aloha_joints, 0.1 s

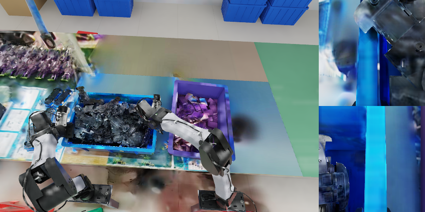R joints 51 117 96 -44 31 45, 368 15 119, 62 -3 -78, -3 -100 2, 19. L joints 37 73 43 -25 26 29, 290 440 106, 66 -4 -75, -2 -100 3, 19. Camera -101 -8 934, 55 1 -84, 5 -100 2
[0.639, 1.266, 0.743, -0.438, 0.451, 0.509, 0.21, 0.897, 2.041, 1.684, -0.764, 0.539, 0.786, 0.21]

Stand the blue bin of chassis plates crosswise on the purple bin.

[0.623, 1.212, 0.964, -0.643, 0.401, 0.537, 0.00, 0.885, 2.040, 1.878, -0.981, 0.469, 0.788, 0.00]
